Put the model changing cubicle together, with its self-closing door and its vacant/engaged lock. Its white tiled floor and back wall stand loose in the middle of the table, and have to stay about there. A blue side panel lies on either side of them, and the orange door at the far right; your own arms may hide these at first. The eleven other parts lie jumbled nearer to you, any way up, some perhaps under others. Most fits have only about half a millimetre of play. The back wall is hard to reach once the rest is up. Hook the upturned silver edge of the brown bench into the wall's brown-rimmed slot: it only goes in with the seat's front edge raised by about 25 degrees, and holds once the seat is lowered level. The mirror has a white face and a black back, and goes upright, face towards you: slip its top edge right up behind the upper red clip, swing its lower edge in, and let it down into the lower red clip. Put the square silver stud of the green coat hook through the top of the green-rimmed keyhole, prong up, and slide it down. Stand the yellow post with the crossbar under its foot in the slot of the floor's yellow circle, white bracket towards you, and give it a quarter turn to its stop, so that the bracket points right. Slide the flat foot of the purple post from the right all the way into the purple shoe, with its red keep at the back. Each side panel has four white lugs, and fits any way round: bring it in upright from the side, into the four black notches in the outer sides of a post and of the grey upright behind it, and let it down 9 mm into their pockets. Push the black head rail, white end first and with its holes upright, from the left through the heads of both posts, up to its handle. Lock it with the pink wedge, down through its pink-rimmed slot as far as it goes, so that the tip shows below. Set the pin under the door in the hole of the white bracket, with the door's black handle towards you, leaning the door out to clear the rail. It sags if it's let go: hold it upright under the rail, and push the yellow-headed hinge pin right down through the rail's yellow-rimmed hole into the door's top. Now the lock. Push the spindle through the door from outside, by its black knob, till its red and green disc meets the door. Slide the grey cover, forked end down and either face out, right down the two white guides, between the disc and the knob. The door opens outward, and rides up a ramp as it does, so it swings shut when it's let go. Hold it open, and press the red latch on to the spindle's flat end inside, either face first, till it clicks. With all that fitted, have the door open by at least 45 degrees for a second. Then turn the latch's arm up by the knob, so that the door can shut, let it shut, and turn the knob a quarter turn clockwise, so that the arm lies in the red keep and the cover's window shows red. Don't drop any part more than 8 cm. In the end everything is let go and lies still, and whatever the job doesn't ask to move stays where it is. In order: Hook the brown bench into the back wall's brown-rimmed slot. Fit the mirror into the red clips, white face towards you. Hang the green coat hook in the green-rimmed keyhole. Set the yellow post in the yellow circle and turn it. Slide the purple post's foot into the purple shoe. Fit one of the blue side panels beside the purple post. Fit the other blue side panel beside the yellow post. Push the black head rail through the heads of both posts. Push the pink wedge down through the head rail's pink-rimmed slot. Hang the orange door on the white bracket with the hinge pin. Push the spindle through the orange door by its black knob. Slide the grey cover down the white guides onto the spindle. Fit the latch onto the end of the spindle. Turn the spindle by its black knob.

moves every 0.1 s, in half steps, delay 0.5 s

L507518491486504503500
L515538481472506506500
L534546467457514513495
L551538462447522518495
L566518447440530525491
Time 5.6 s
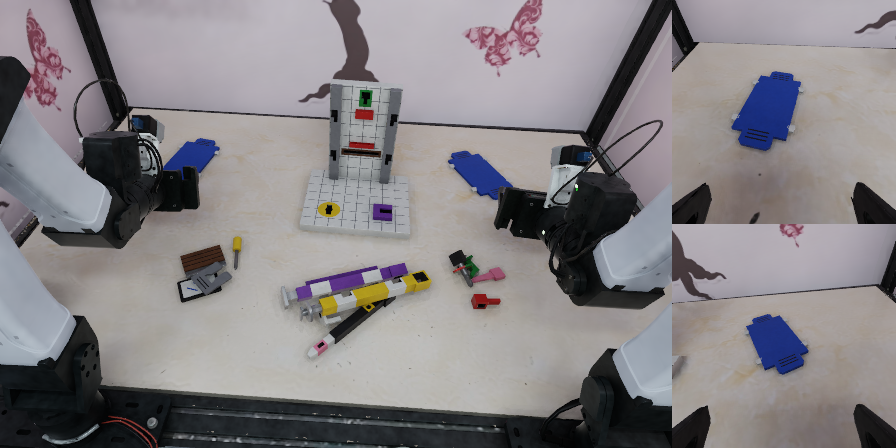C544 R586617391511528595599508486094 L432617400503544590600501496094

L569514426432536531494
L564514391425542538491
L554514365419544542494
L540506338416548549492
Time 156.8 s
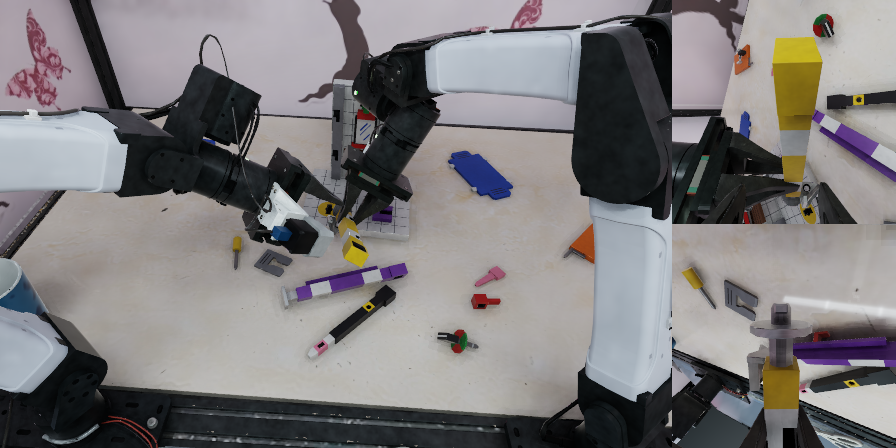C544 R506613361461589474592536485018 L502597351580558518451579464049

L502522500492496503500
L498520500492496503500
L498522498492496503500
L498522498492496503500
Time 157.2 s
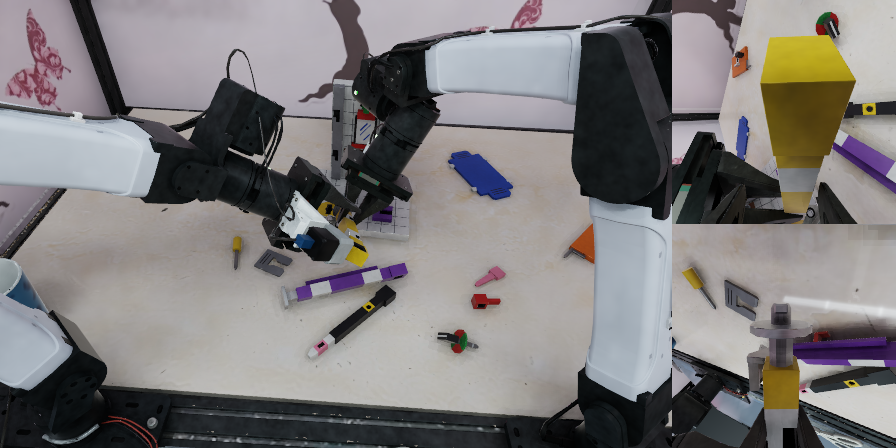C544 R506613361461589474592536485018 L507600352580558517451579464049

L498522498492496503500
L496522498492496505500
L496520496494498504500
L496514496
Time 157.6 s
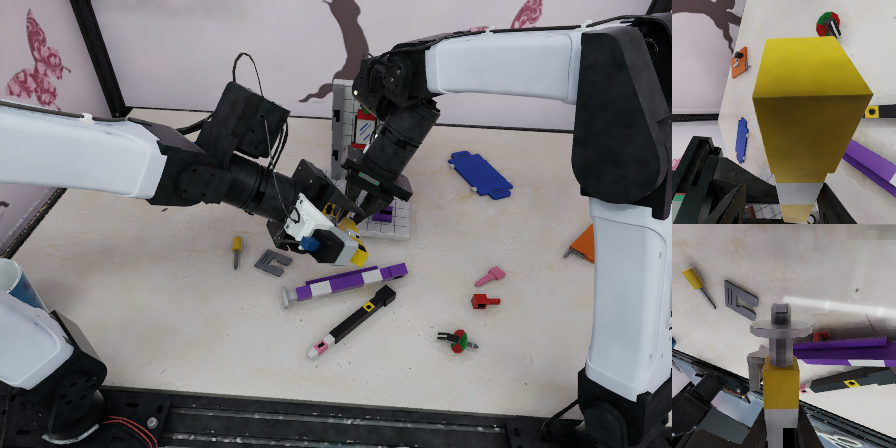C544 R506613361461589474592536485018 L508601352580557517451579464049

L498510496
L498504496
hold
hold
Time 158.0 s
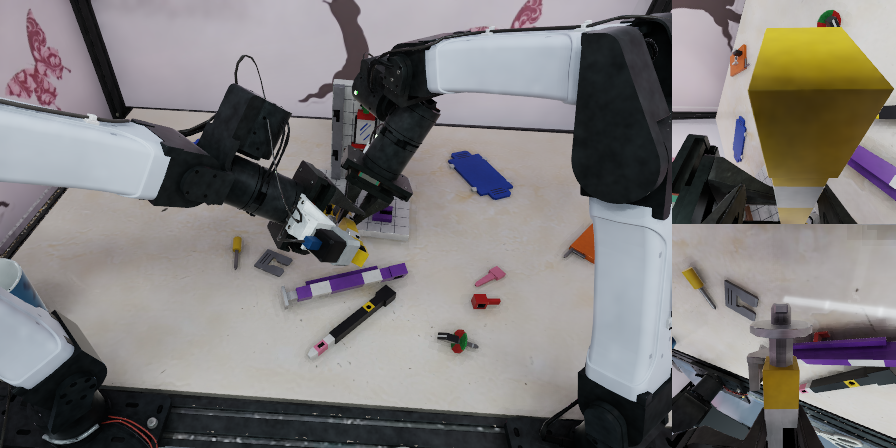C544 R506613361461589474592536485018 L508602352580558517451578462049

hold
L500500500500500500460
L500500500500500500460
L500500500500500500469
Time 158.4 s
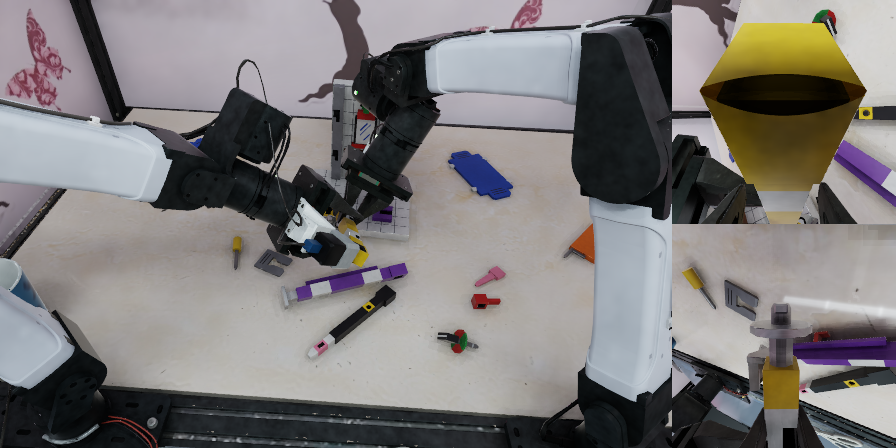C544 R506613361461589474592536485018 L508603352579559517450577461049

L500500500500500500482
L500500500500500500482
L500500500500500500482
hold
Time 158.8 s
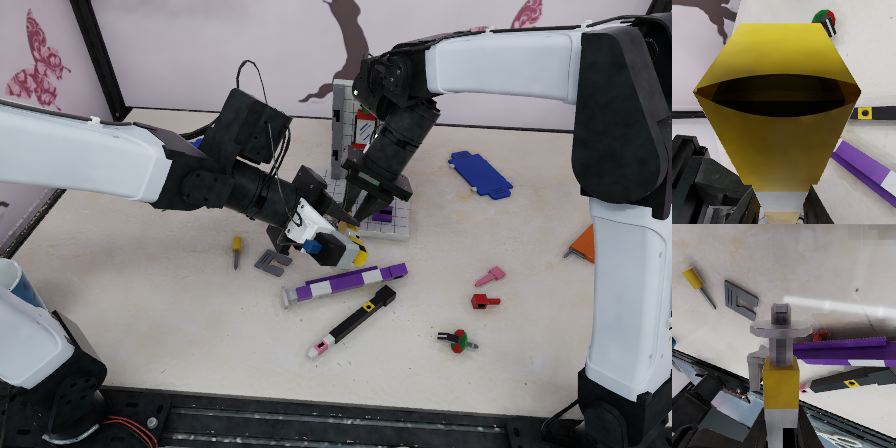C544 R506613361461589474592536485018 L508603352579559517450577461024

hold
hold
hold
R502500500500500500514
R502500500500500500514
R500500500500500500513
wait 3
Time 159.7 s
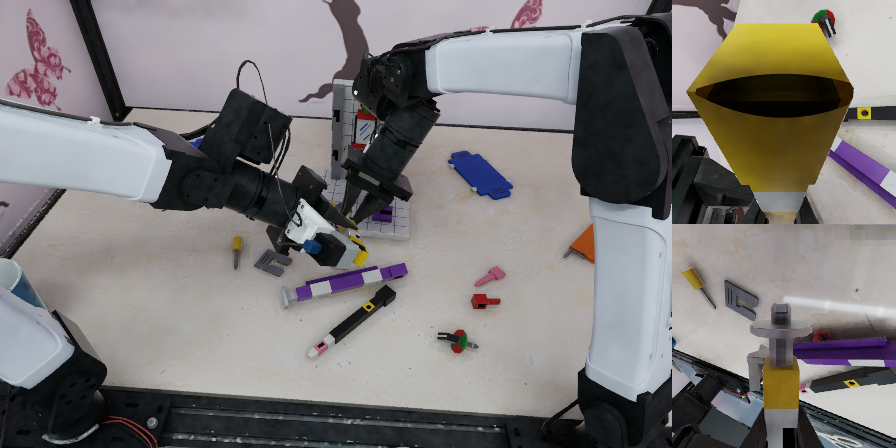C544 R506613361461589474592536485018 L508603352579559517450577461018

R508494495498498500500
R513488493496498498500
R526468496494498498500
R538448501496496498500
R537442513500498500500
R533446515502498502500
R522468504
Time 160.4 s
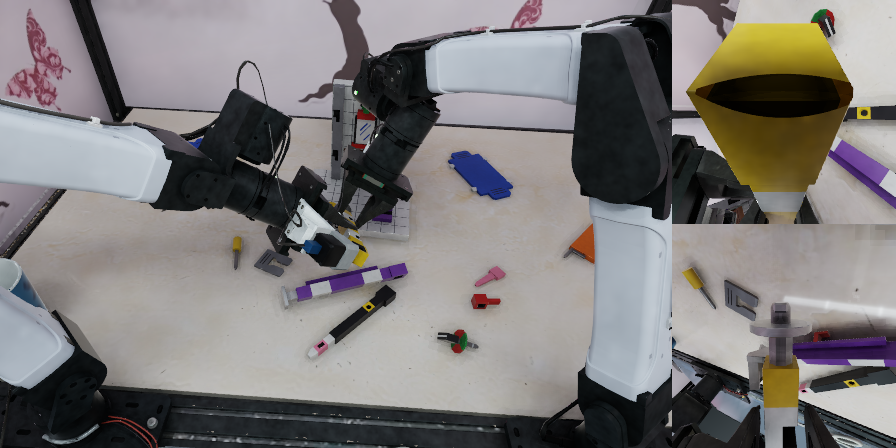C544 R506612361461589474592536485031 L508604352579559517450577460018

R514486495
R509498487496496498500
R505500490
R503500492
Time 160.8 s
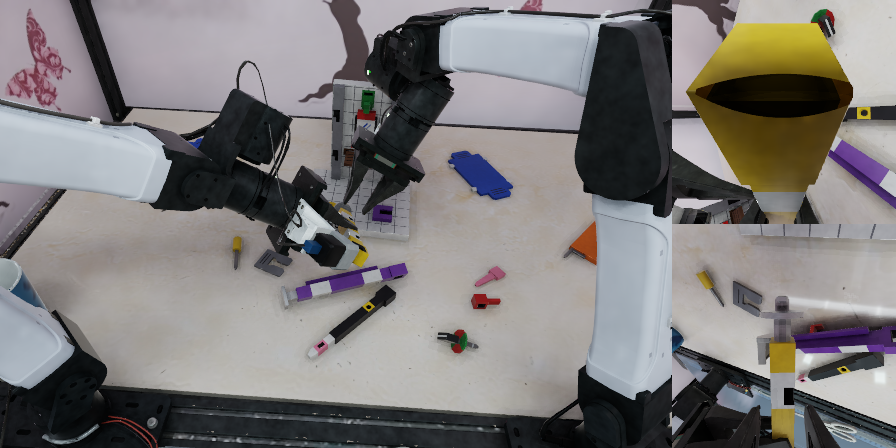C544 R510605364461589475592536484031 L508604352579559517450577460018

R504500494
R504500496
hold
hold
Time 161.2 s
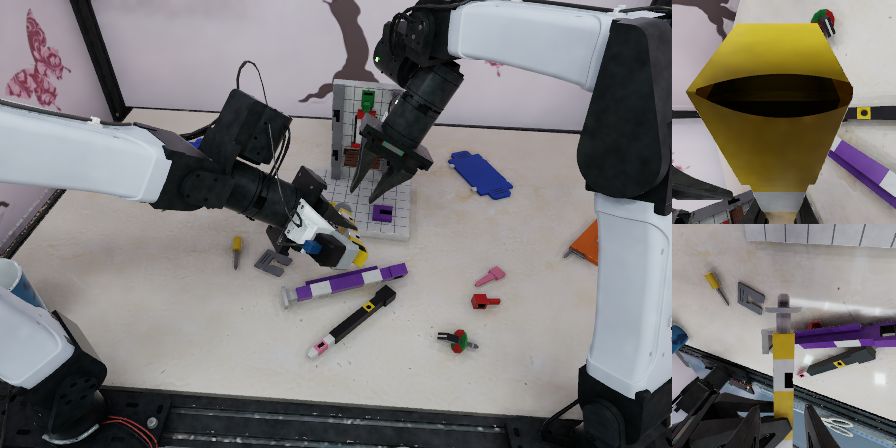C544 R512602365461589476592536484031 L508604352579559517450577460018

hold
hold
R504492520517492517500 L502496504476498498490
R509484541535482531500 L504496506452498498490
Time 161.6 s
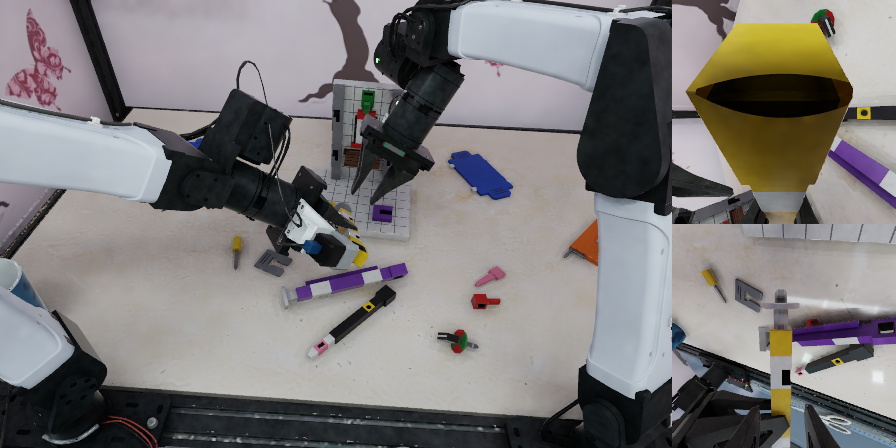C544 R512602364461589475592536485031 L508604352579559517450577460018

R541472565564470549510 L509476543417490490490
R566462581589464561510 L510450581394482484490
R592458577609460560512 L501434618380474477490
R600452573623460555507 L488430625373472472490
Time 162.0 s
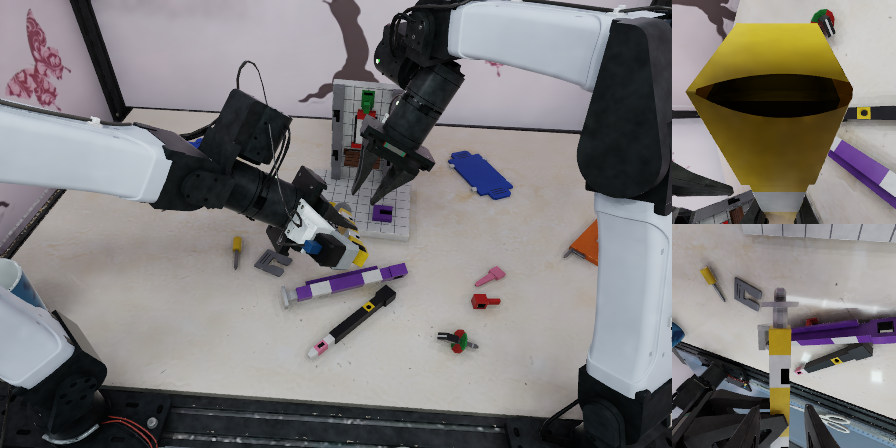C544 R512602364461589475592536486031 L508604352579560516450577460018

R599452557633460540511 L469442623379474467490
R600454542639462529508 L457450618389476464490
R598458521642464515509 L460474585417484470490
R597458509643468503505 L470492558444490476490
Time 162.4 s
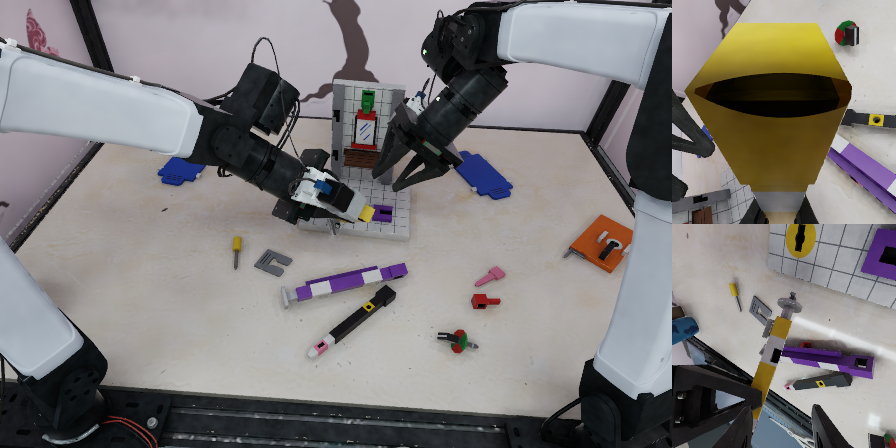C544 R523600372446584493584555505042 L509601364580560503458559431018

R588466491634474492500 L485502517467498485490
R579472480625478486500 L498504498481504489490
R556484478591486487500 L501494492489506491490
R539494481562492491500 L503490490493506490490
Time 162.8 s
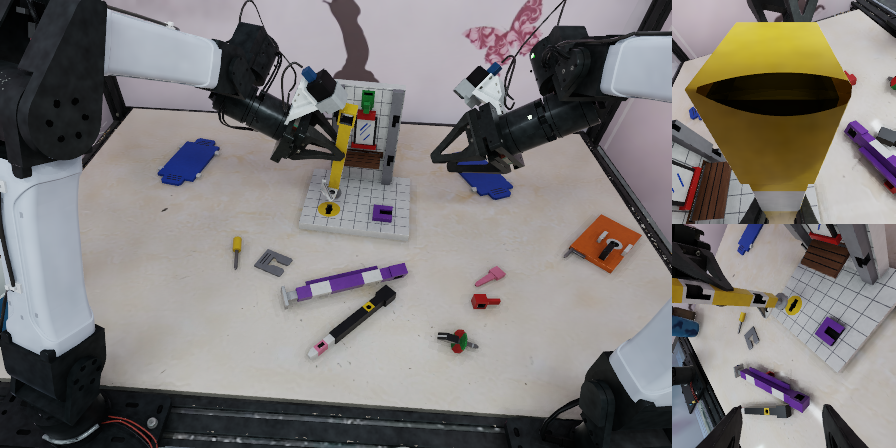C544 R544596379431566529571554546055 L504595392588547492481520404018

R513496491536492495500 L501486492495504490490
R500498496520492498500 L503486492495504492490
R494500498512494501500 L501488492495504492490
R494502498506494504500 L501488492495506492490
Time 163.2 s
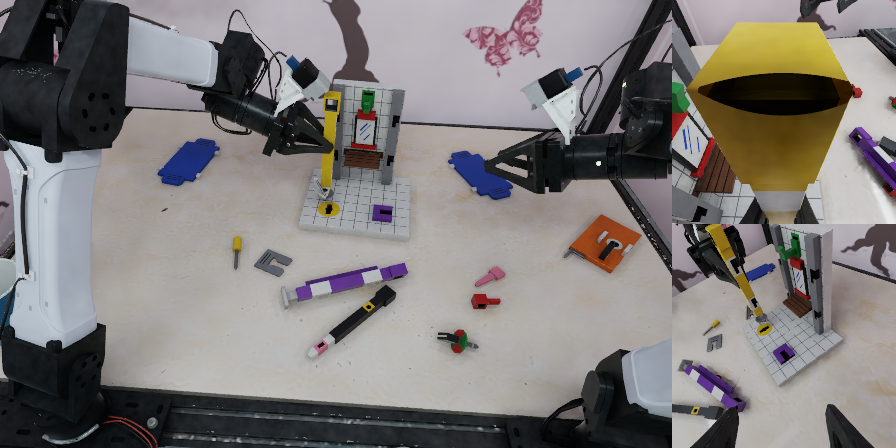C544 R561594378430543557568516571058 L501597398590541490487505401018

R494504498504496504500 L501488492495504492490
R494504498502496504500 L502492494498504494490
R496506498 L502496498
R498504500
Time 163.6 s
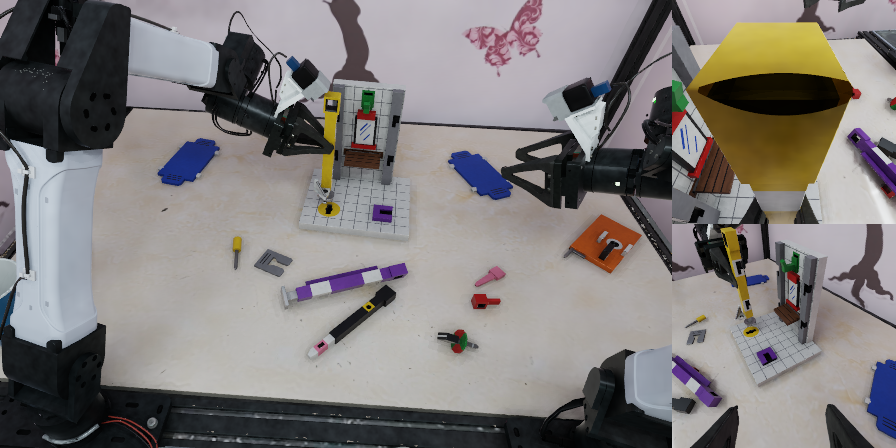C544 R565593377431535563567499574058 L501597398591541489487504401018

R498504500
R500504500
R500506500
R500506500
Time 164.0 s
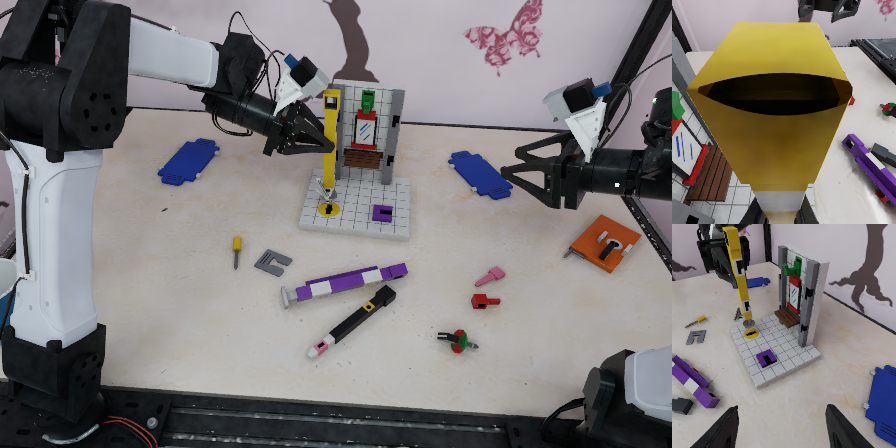C544 R564592377430533563566497575058 L501596397592537487485503401018

R500506500
R500504500
hold
hold
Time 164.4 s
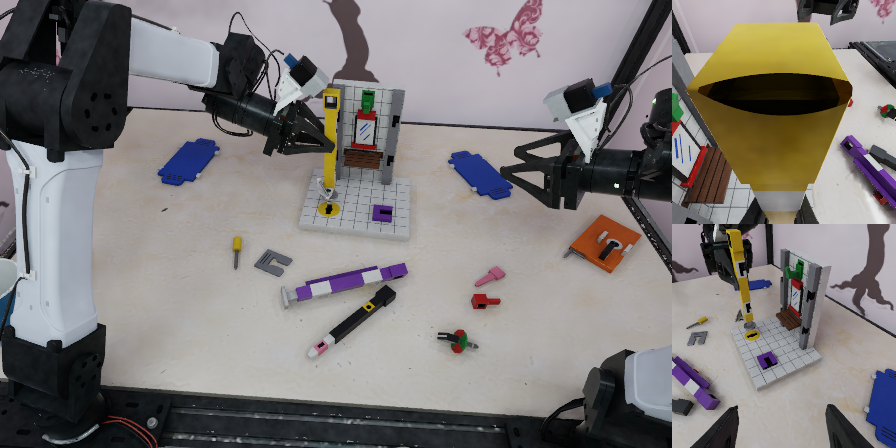C544 R564592377429532563566497575058 L501596397592537486484502401018

hold
L500504502
L500508502
L500518504
L500528504
L500528502
L500526500
L498522496
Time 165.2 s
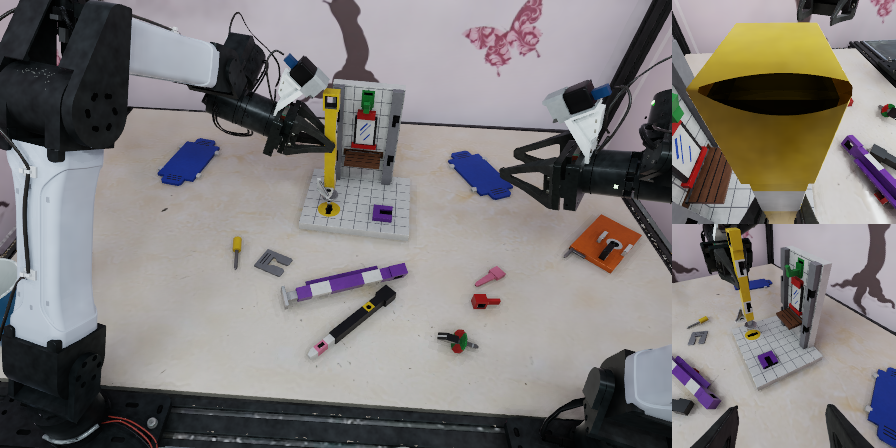C544 R564593377429532563566497575058 L501596397592537486484502401018

L498518496
L498516496
L498516496
L498516494
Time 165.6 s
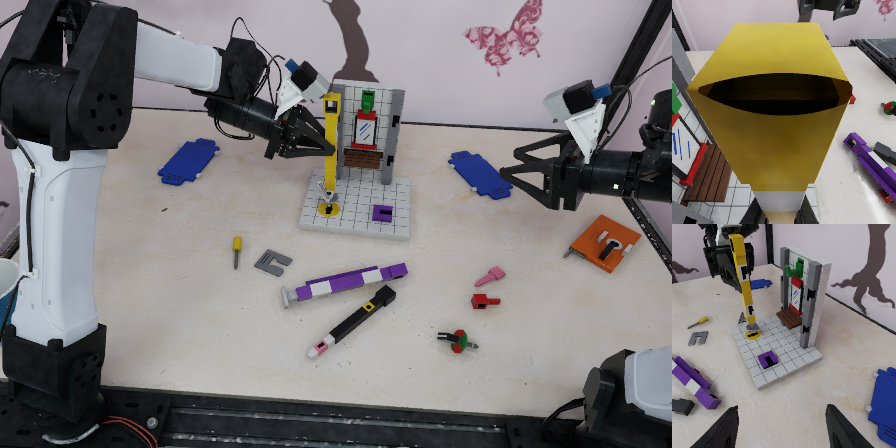C544 R564593377429532563566498575058 L502598398592537486484502401018

L498516494
L498512496
L500506498
hold
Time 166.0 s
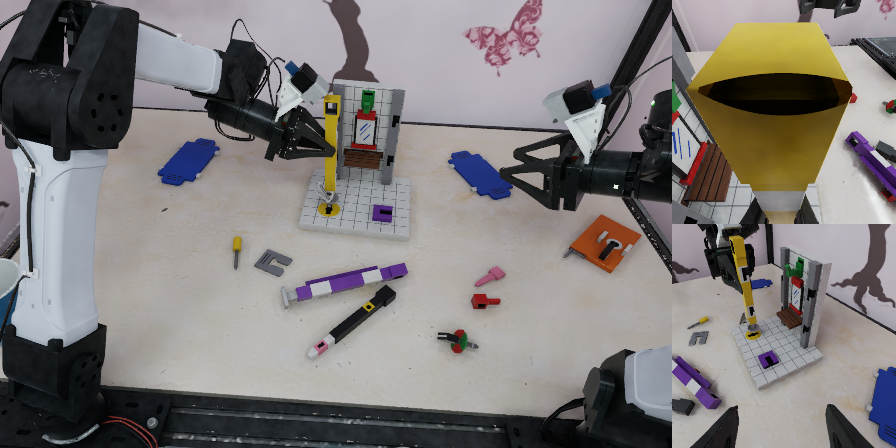C544 R564593377429532563566498575058 L502599398592537487484503401018

hold
hold
hold
hold
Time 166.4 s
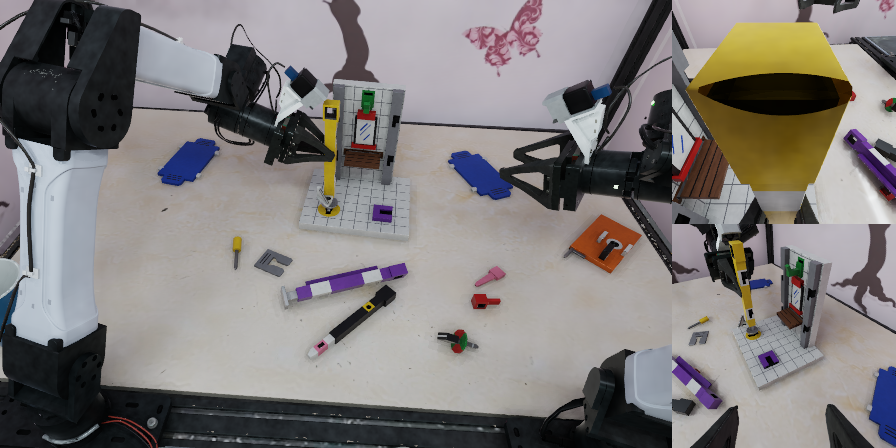C544 R564593377429532563566498575058 L501600397592537486484502401018

hold
hold
hold
hold
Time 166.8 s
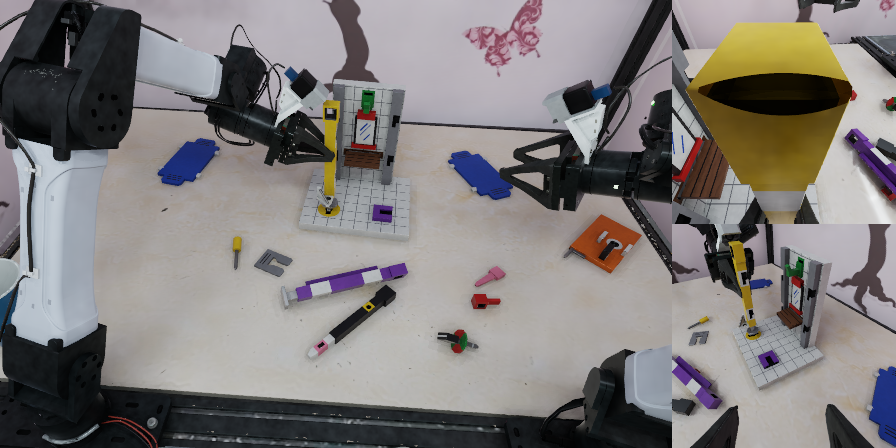C544 R564593377429532563566498575058 L501601397592537486484503401018

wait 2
L500504502
L500504502
L500510502
L500516502
L500520502
L500524502
L500518502
L500514502
L500514502
L500514502
L498516502
L498514502
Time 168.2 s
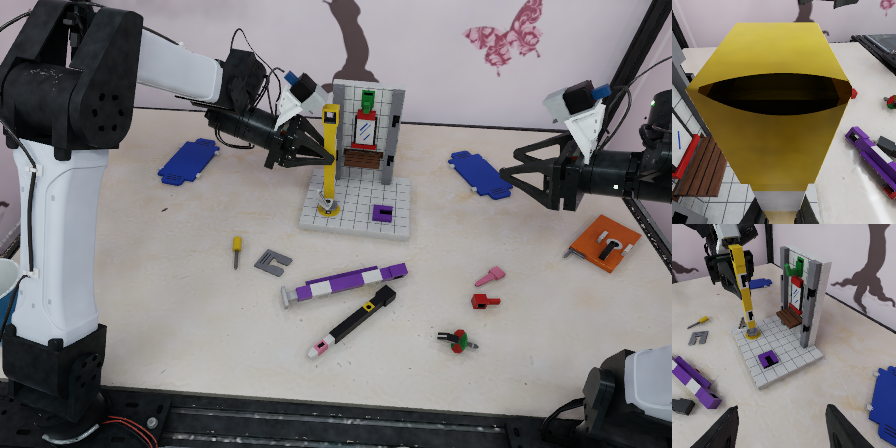C544 R564593377429532563566498575058 L501602397592537487484503401018

L498514504
L500508502
hold
hold
L501498508502498502509
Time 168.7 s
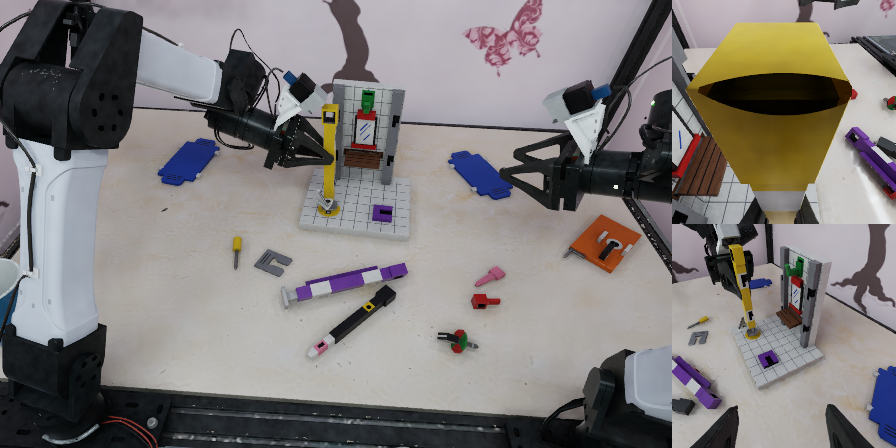C544 R564593377429532563566498575058 L501603397592536487485503401018

L503498514504496502500
L503498518504488500500
L504496524506480500500
L502494522508470499500
L502492524506462502500
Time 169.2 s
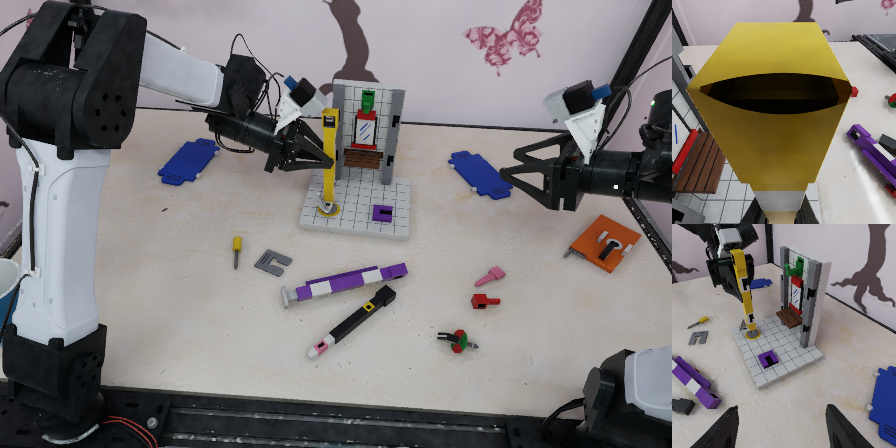C544 R564593377429532563566498575058 L501604397592536486485502401018

L502492526506458504500
L500492526502456504500
L498492524502454504500
L496494524502454504500
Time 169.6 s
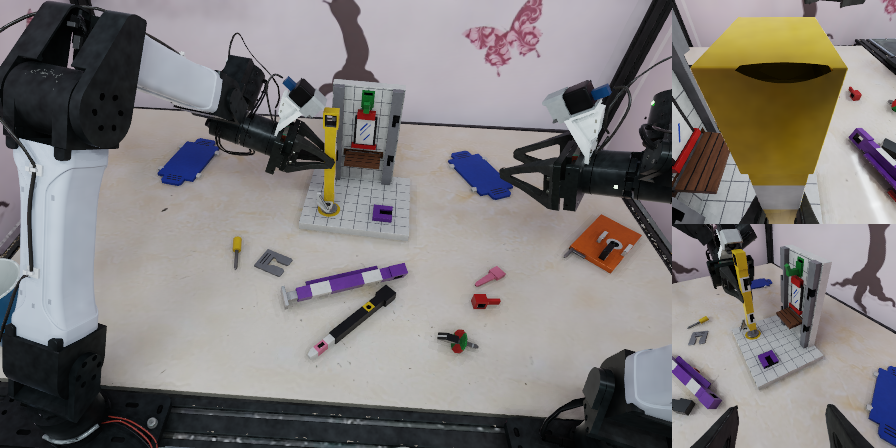C544 R564593377429532563566498575058 L501604398593534489488502401018

L496494522500454502500
L494494523500452502500
L494494523498452502500
L492496521498452502500
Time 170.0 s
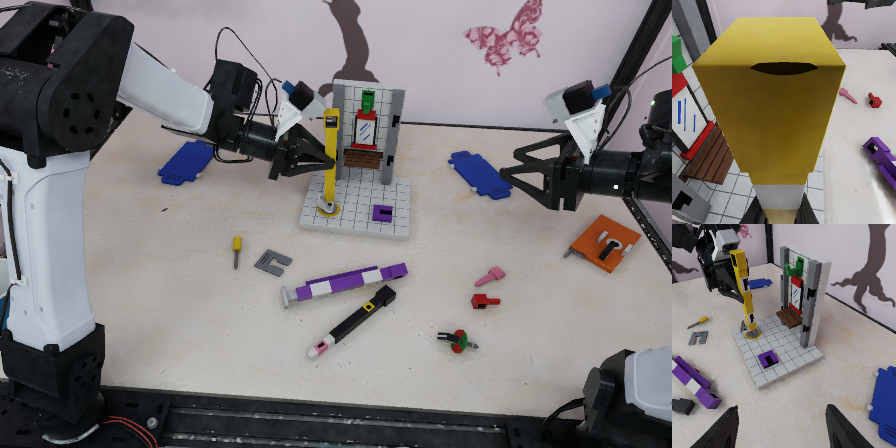C544 R564593377429532563566498575058 L501604397594534504503503400018

L490496521498452500500
L487498519498452500500
L487498519498452500500
L485498519498452500500
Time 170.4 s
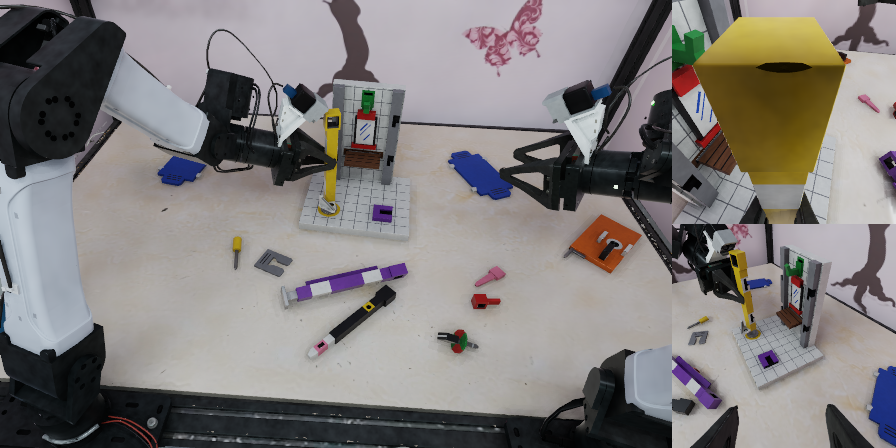C544 R564593377429532563566498575058 L502604397592535520520503402018

L485500519498452500500
L483500517496452500500
L483500515496452500500
L481502516496452500500
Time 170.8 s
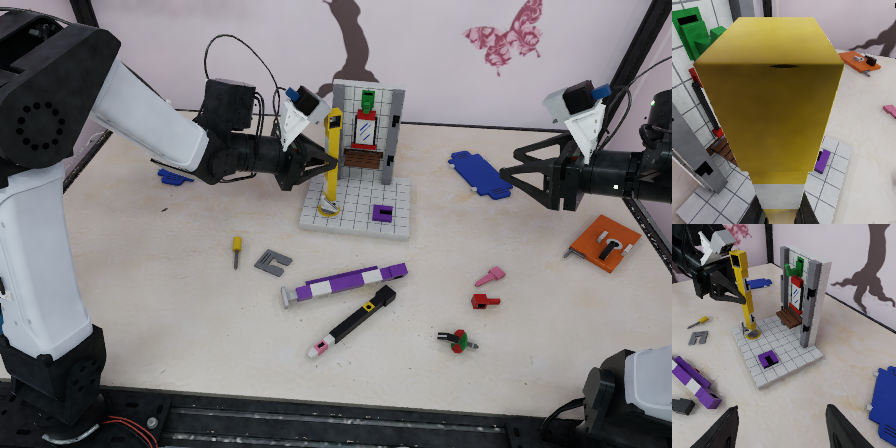C544 R564593377429532563566498575058 L502604397587535536537503407018

L481502514496450500500
L479502514496450500500
L479502514496450500500
L477504512496452498500
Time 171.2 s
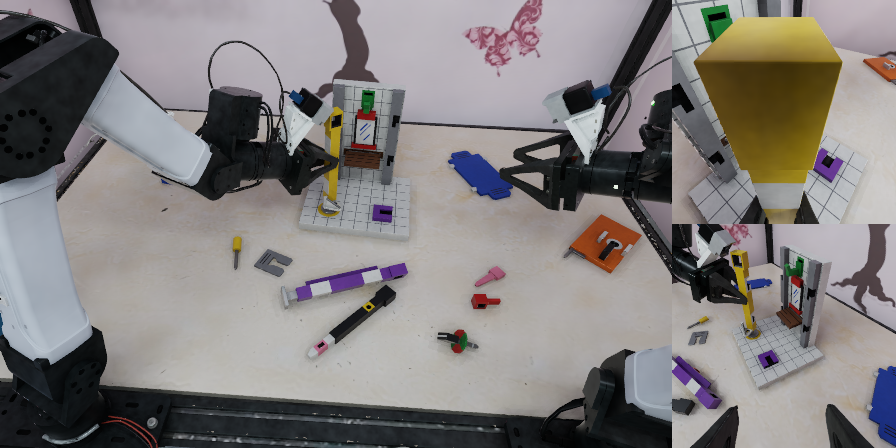C544 R564593377429532563566498575058 L502604398579535550552503415018

L477504510496452498500
L477504510494450498500
L477506508494450498500
L477506508494452498500
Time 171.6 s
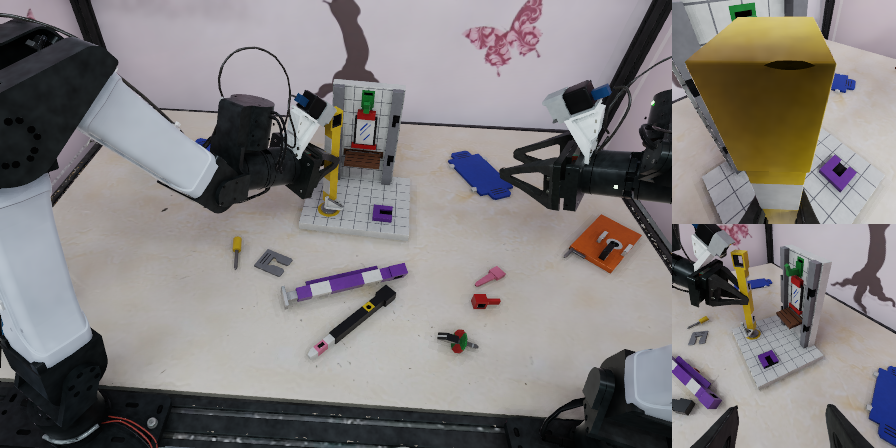C544 R564593377429532563566498575058 L502604398569535563567504425019

L476506506494452498500
L477506508494454498500
L477506508494454498500
L479506510494456498500
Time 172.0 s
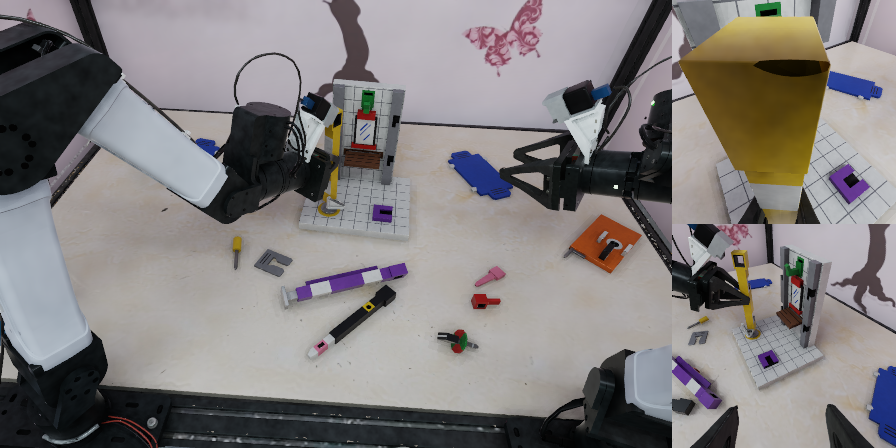C544 R564593377429532563566498575058 L503604398556535575579504438019

L483506507496458498500
L484504505496462498500
L490504505496470498500
L496502502496480498500
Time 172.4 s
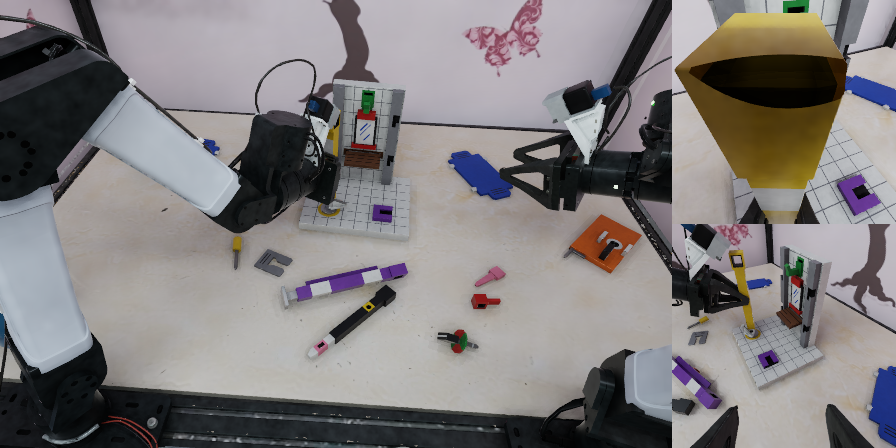C544 R564593377429532563566498575058 L502605397542536584589504454018

L496502502496486498500
L496502502496490498500
L496502502498494498500
L498502502
